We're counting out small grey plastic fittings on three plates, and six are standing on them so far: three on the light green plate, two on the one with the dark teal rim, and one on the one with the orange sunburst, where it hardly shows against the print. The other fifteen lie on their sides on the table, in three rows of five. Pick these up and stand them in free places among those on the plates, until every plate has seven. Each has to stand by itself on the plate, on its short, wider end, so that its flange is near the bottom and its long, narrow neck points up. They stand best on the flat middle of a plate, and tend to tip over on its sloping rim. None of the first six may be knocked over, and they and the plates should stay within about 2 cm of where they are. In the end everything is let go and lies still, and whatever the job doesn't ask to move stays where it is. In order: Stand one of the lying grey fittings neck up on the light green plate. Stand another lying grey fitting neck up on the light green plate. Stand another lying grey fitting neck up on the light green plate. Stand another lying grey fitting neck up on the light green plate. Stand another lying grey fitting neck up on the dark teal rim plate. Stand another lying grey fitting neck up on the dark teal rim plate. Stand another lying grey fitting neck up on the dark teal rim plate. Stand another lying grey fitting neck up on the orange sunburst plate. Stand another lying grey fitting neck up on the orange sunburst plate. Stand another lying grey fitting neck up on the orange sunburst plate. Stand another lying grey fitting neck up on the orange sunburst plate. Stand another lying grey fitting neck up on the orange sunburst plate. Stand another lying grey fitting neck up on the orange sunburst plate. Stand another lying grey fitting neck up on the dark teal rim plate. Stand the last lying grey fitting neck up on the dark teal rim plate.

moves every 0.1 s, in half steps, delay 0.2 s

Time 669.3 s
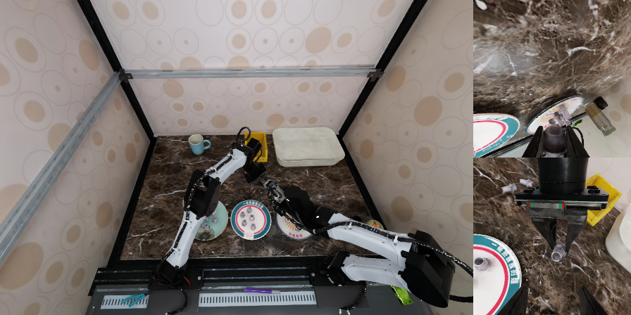C551 R536686349463553577569461560048 L534701366558579481577454544022

R485496553513508502500 L499452480483496486500
R490484542511508505500 L499456480488498489500
R493474531513506506500 L500458483491500489500
R498470523512506508500 L499458484492500490500
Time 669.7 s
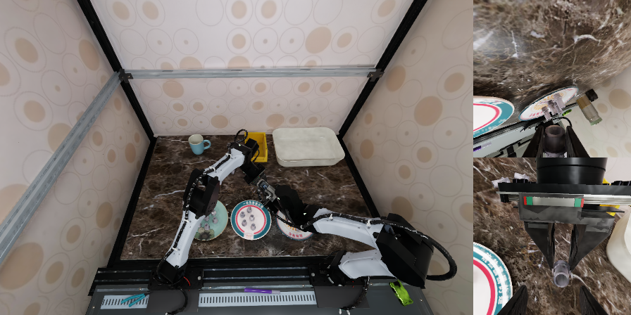C551 R533691355467552578567455559048 L534699364562574476573456552022

R498470520512504508500 L499460487494500491500
R496472519512504508500 L498466492497500493500
R496472519512504508500 L498474496
R499476516510504507500 L498488499
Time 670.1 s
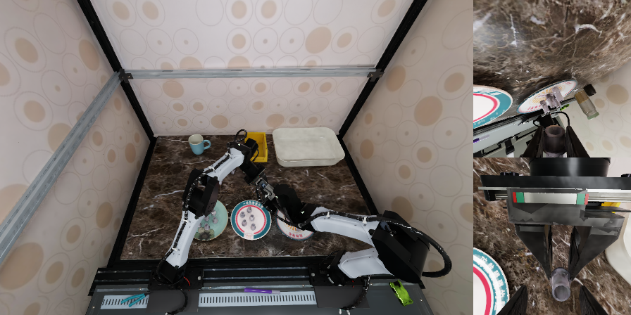C551 R533691356468552579568454558048 L534696362564572473572456554022

R499484512505502506500
R498492506 L499506502
L501506503
L501506503
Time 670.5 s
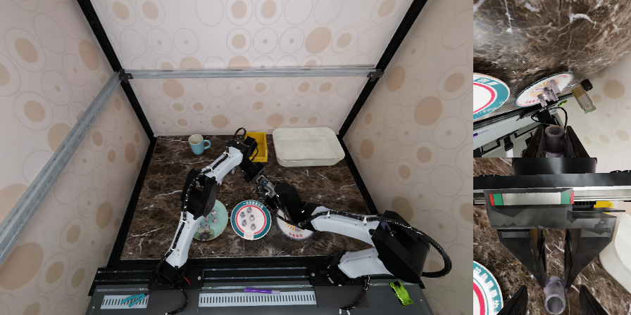C551 R532688358468547582570454554048 L533693362566570473571455555022

R499504497 L501506503
R499504497 L501506503
R499504497 L501506503
R499504497 L501504503
R499504497 L502504501
R499504497 L501504503
R499504497 L501504503
R499504497 L501504503
R506502492 L501504503
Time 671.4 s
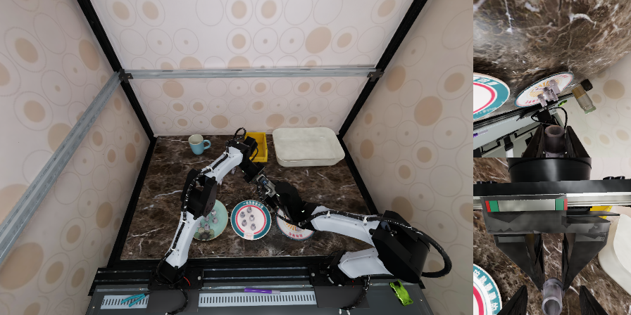C551 R532688358467547582570454554048 L533693362566570473571455555022

R509500487496502502500 L502504501
R509500487 L501504503
R509500487 L502504501
R510498490 L501504503
R510498490 L500504500
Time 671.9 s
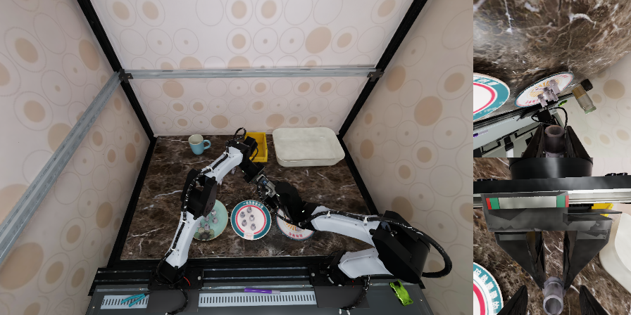C551 R532688358467547582571455554048 L533693362566570473571455554022

R508498491 L500504500
R507500490 L500506500
R506506492 L500504500
R506510495 L500504500
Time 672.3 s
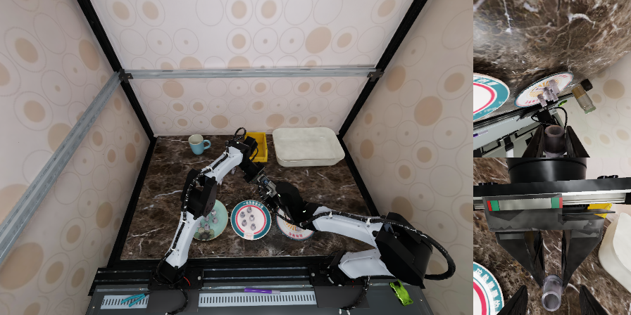C551 R533687358467547582571455554048 L534693362566570473571455554022

R504506498 L500504500
L500504500
L500504500
hold
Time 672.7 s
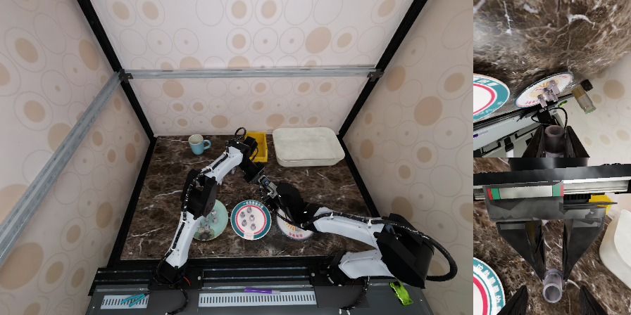C551 R534688357468548582571456554048 L534693362566571473571455554022

hold
R499498502500500500461
R499498502500500500461
R499498502500500500481
R501498503500500500495
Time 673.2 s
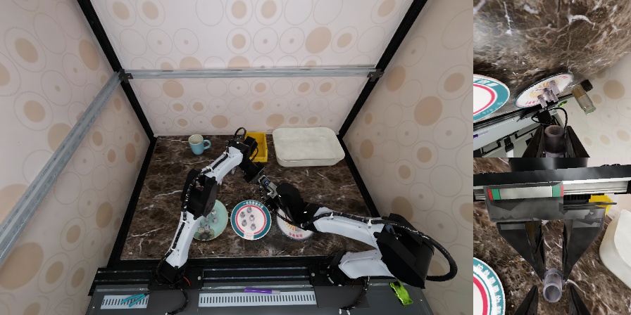C551 R534688357468548581571456554021 L534693362566571473571455554022

R501498503500500500495
R499498502502500501495
R497498501500500500504 L500502500500500500517
L500502500500500500517
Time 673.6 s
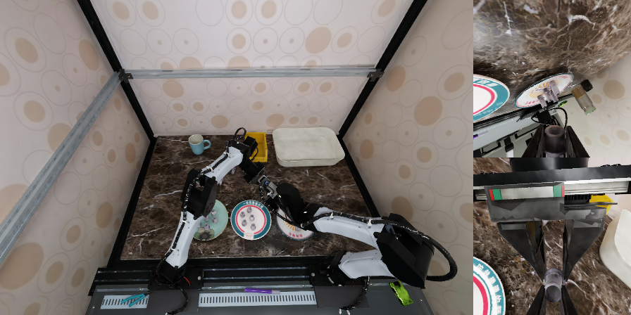C551 R534688357467548581571456555014 L534693362566570473571455554022

R501492496502500501500 L493504510502498501512
R500486490505498503500 L488504521504496501500
R512496465494494505500 L474510555527496507500
R526512438481492506500 L463516589549496514500
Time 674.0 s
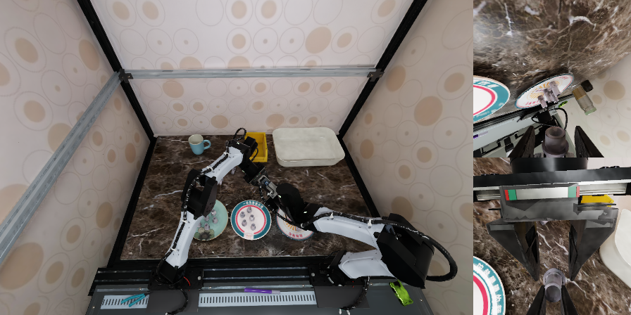C551 R534688357467548581571456555014 L533694362565571473571455554037

R556522422470494511500 L454512612575500525500
R579528418464500517500 L450504621594504533500
R602540420462510520500 L444494627605506546500
R615550422458516522500 L434480634612506553500
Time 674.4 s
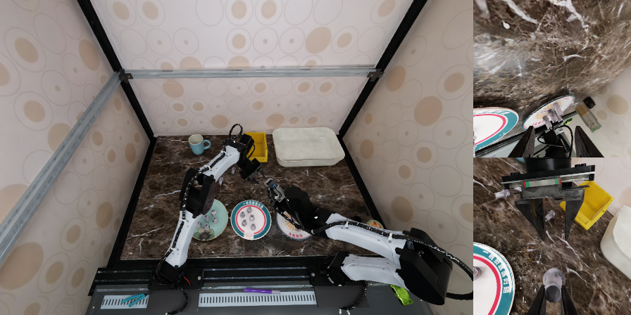C551 R539685349463549579573463557014 L528698373560580490574451545037

R617566426458524522500 L433464636608504558500
R617574430461528521500 L438456635604504560500
R598580439462530520500 L451468612589502557500
R581582449461528517500 L462484590573502553500
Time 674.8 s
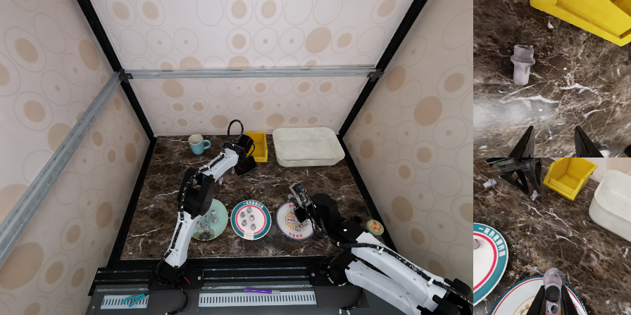C551 R557685341466552578583478551014 L519705387539590519587457524037

R546570469462520510500 L479494558552504544500
R524560483462512505500 L493502541538504533500
R504542488473504503500 L499502526525502520500
R496522492483498503500 L499506516515500513500
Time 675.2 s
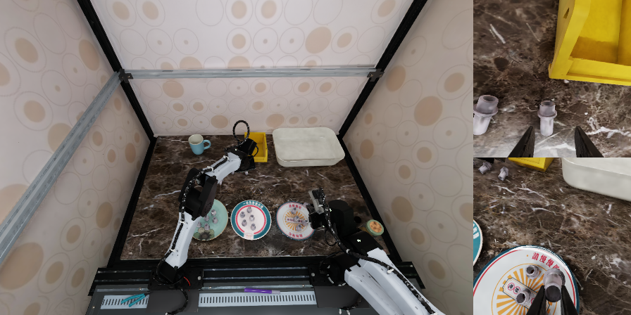C551 R574694335477561576594493534014 L512708399515586548597478508037

R492502497495498504500 L499498512512498508500
R493496500 L501488513510498502500
R493496500 L504484512512498501500
R493496500 L506486512510500500500
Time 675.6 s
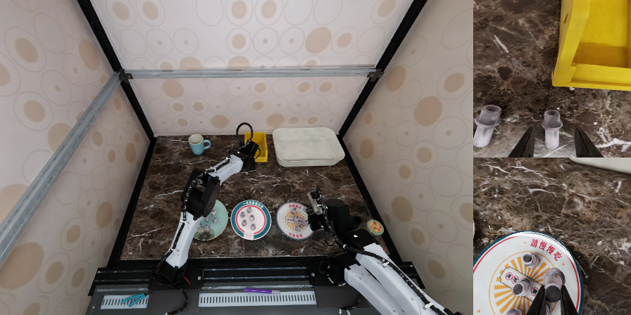C551 R575698334479568570594496533014 L511710400510585552599485506037

R493496500 L504488508507500500500
R494496501 L504490505
R497496501 L503492502
L502492501
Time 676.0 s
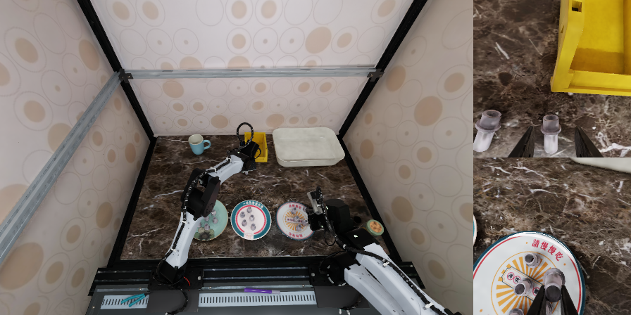C551 R574698334478568570594497533014 L512709402509583554599485505037

L500494500
L500494500
L500494500
L500496500
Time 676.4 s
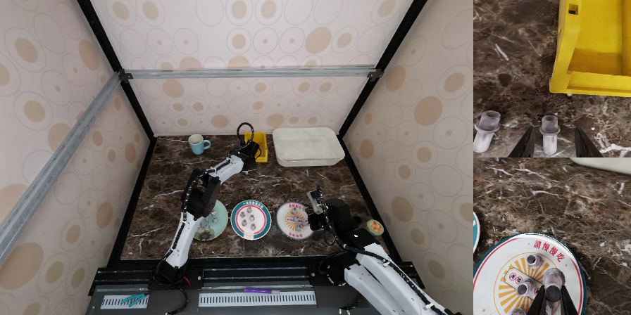C551 R574698334477568570594497534014 L512709402509583555599486505037

L500494500
L500496500
L500496500
L500496500
L500496500
L500496500
R499520502486500495500 L500506500
R499540504472498491500 L500518500498496499500
R498556506462498488500 L498530499496496499500
R499560504460498487500 L498542499493494500500
R499536502476498493500 L498550499492494502500
R501512503492500497500 L498558499491496503500
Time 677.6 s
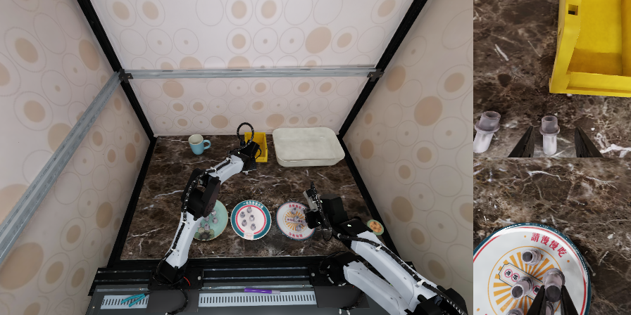C551 R574704334480579558594498534014 L512709402509583555599485505037

L498554499492496502500
L499542502494496501500
L501528503
L502524504
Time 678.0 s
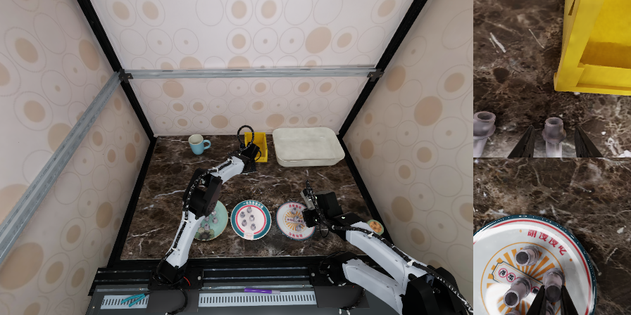C551 R573707335482583552594499535014 L511714401508585553599487506037

R503512495495500497500 L502524504
R503522492491500496500 L502524504
R504524491489500495500 L501524503
R504524491489500495500 L501524503
R502514494492500497521 L501520503497498501477
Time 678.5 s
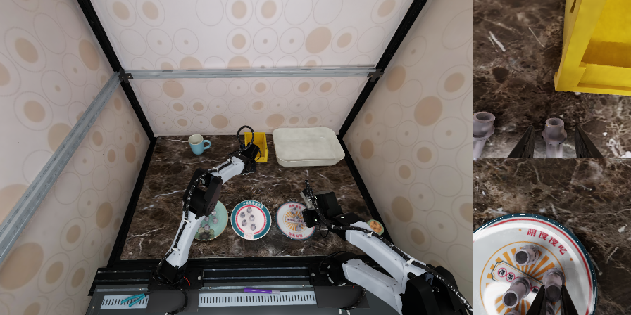C551 R573707335482584552594499535014 L511714401508585552599487507037

R503510495495500497521 L501510503498498499477
R502500497500500500513 L502500504500498500487
R502492497506500502500 L499496502500500500493
R502486497510500502500 L500488500501500498493
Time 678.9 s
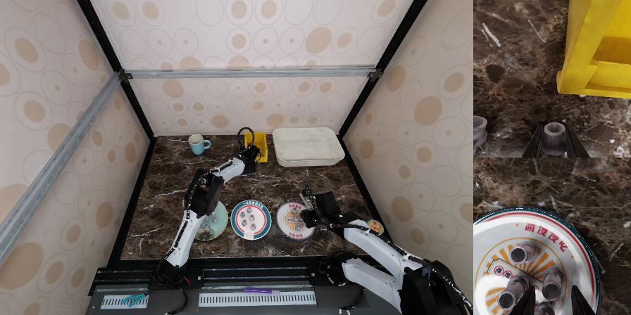C551 R574710334483586549594499535034 L512717402507585552599487508022

R503486495512500504500 L498482496503500499493
R502476494518498505500 L511468474493498485490
R499468494525496505500 L524452448485494473490
R469414517555478512500 L540428414465484449490
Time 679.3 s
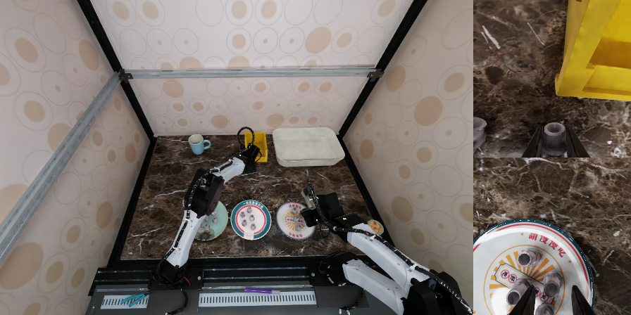C551 R573705335481581556594498534034 L512717402507585552599486509022

R442370538580462514500 L551400387450474431504
R406362552586444509514 L565382368433464422500
R378370557584434502514 L569384348418460419490
R360412561566432492508 L566408341405462427490
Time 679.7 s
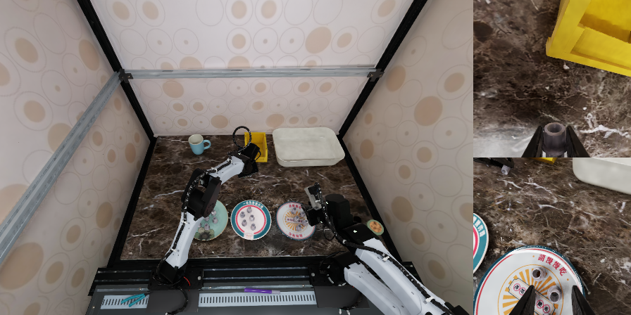C551 R570690339470559575591493542037 L517711393522589541592467522022

R354436567557434488500 L565424340399464435490
R367456569547444489500 L554442360405470451504
R380462568542454492500 L546448378414476462500
R412476556534468497500 L532450412436482473490
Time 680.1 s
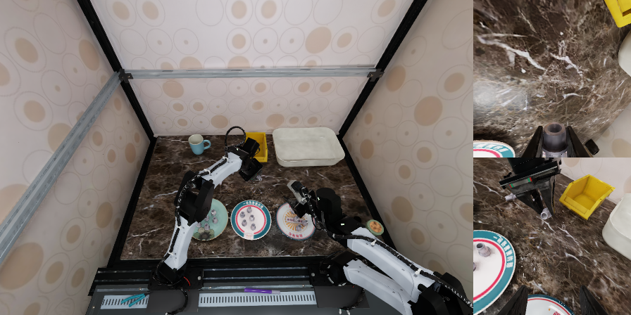C551 R550684347447545572571477566048 L527700376546587514570454555022

R438498544521478498500 L523456443452486479490
R459512535511486498500 L511466459469492486490
R464514534504490498500 L504474469478496490504
R473502525504494501500 L499482473485500494500
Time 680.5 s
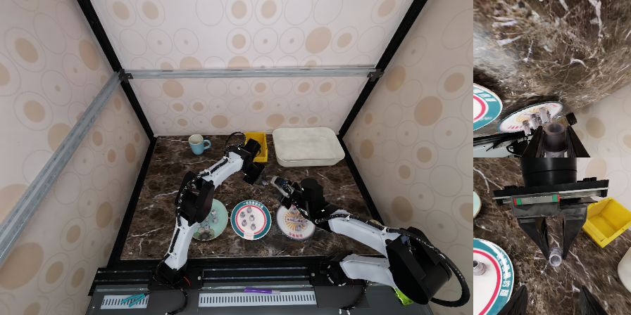C551 R539687355439543566558468575048 L532696366557582496557464573022

R480490515506496502500 L498484474486502495490
R487486505508496503500 L497484476488502496490
R488486504508496503500 L497484476489502495490
R488488504508496503500 L496486481492502497504
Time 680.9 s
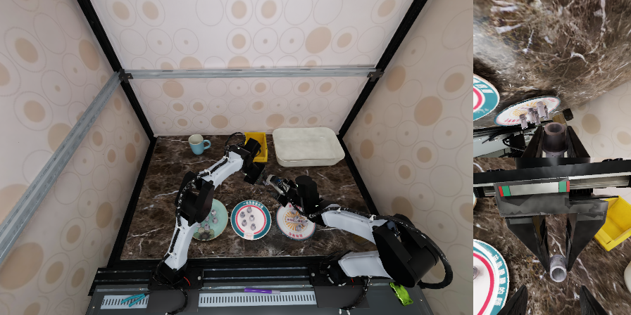C551 R536690358438545565556468576048 L532695365558581494555466576022

R488488504505496503500 L496488488
R489490502 L496488492498502499490
R492496502 L498488496
R496498499 L498488499
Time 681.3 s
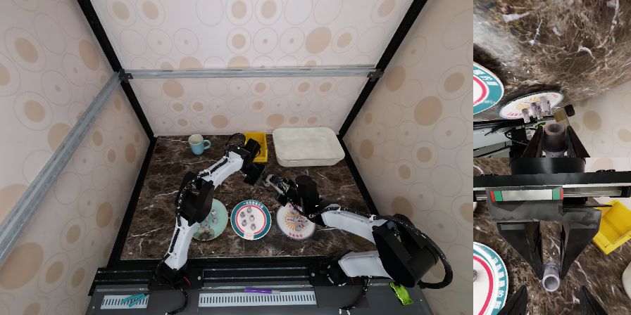C551 R535688358438543565556467576048 L532695363559580490556469577022

L500490500504500498504
L501492503
L501496503503500499490
L501504503
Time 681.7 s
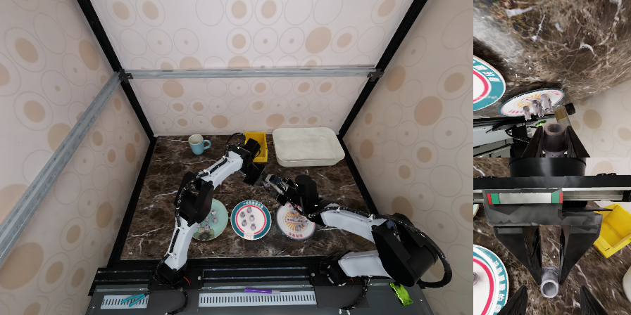C551 R535688359437542565556467576048 L532694362559580489556469577022

L501508503
L501508503500500500504
L499508502
L500508500500500500490
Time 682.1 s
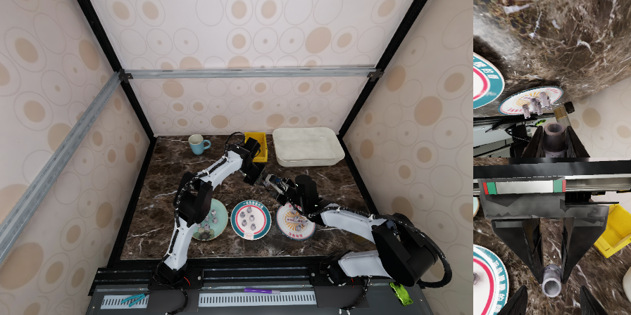C551 R535688359437542565556467576048 L532692362560580490556468577022

L500508500
L500506500
L502502501500500500504
hold
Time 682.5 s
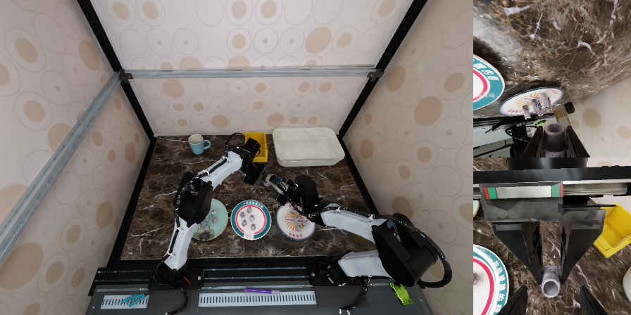C551 R535688359437542565556467576048 L532693362560580490556468577022

L500504500499500502490
hold
R500502500500500500461
R500502500500500500461 L500504500499500502504
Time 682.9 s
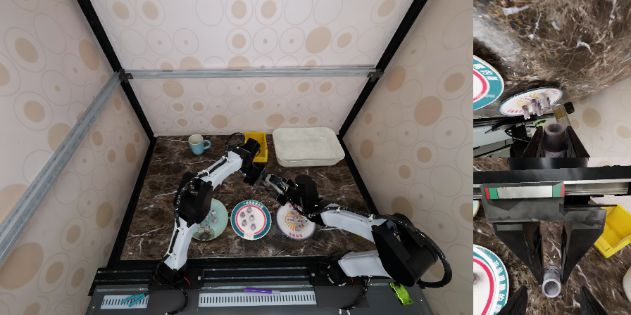C551 R535688359437542565556467576048 L532693362560579490555468577022

R500502500500500500480
L498504499499500502490
hold
hold
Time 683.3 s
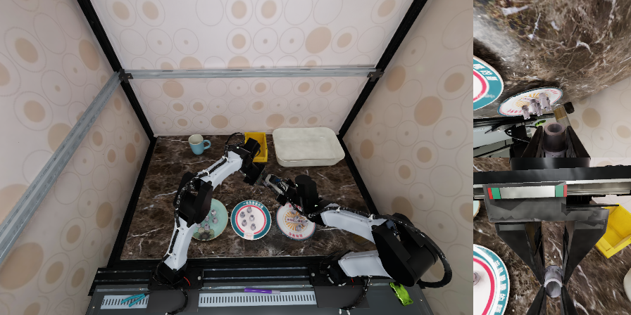C551 R534688358436542564555467576014 L532693363560579490555467577022

R502500501500502500505 L497502501499500502504
L498502499
L500502500499500502490
hold
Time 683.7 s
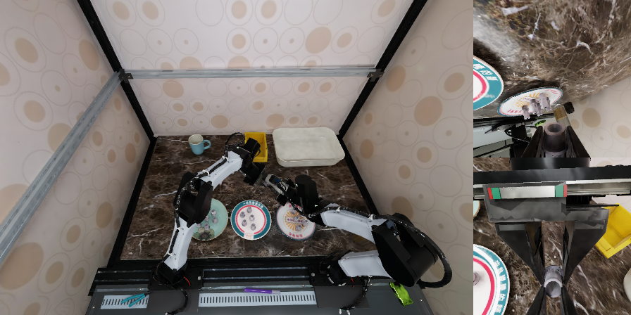C551 R534688358436542564555467576014 L532693363560579490555467577022

hold
L500504500500500500504
hold
L500504500500500500490
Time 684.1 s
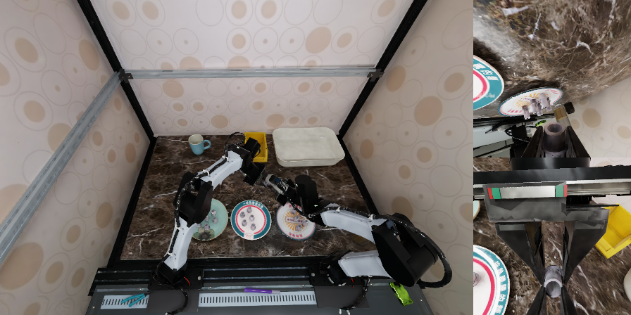C551 R534688358436542564555467576014 L532693363560580490556468576022

hold
hold
L500504500500500500504
hold
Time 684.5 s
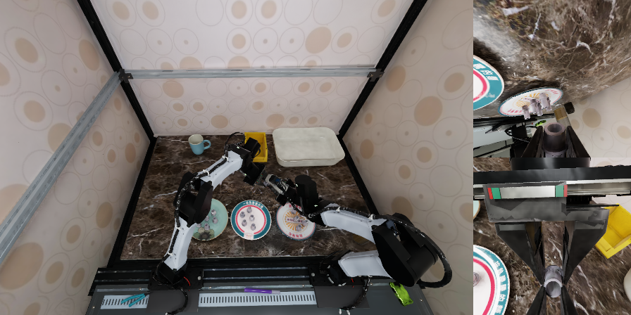C551 R534688358436542564555467576014 L532693363560580490556468576022

L500504500500500500490
L500504500500500500516
L500504500500500500516
R503496495502500501500 L489504505499498502512
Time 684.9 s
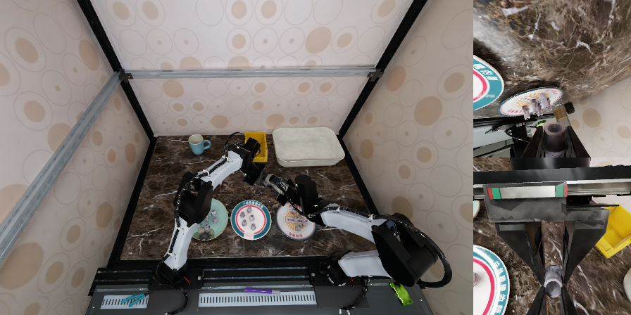C551 R534688358436542565556467576014 L532693363560580490556468576022

R505490489503498502500 L482504512502498501500
R520508460493498495500 L452512523519512511500
R538526431482498490500 L421520533537526521500
R557530403475498487500 L388520546555548536500
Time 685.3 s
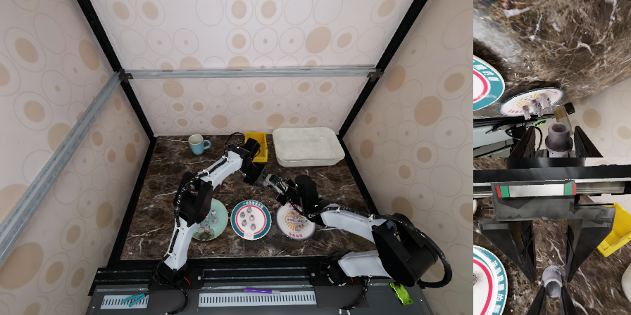C551 R535688358437542565556466576014 L532693363559580490556468576036

R568532389470500484500 L368514550569564545500
R577540375466500482500 L349506556570580553500
R582552367464502482500 L337504560567590561500
R585572367464502482500 L331506561556592563500
